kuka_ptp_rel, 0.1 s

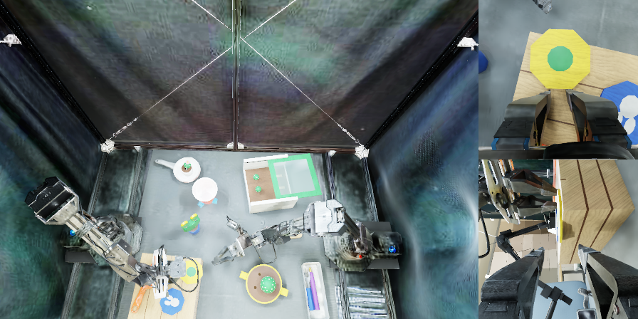R joints -3 31 33 -32 -65 103, -88 62 93, -45 89 -5, 2 -4 -100, 35. L joints -39 -17 46 30 44 -67, -127 195 98, 7 -45 -89, -99 -16 0, 18. Camera -210 -10 1220, 43 -1 -90, 2 -100 2

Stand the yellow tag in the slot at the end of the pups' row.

R: GRIP(36.4)
L: PTP_REL {A1 0.44, A2 0.15, A3 -0.19, A4 -0.15, A5 -0.14, A6 0.48}
L: GRIP(17.3)
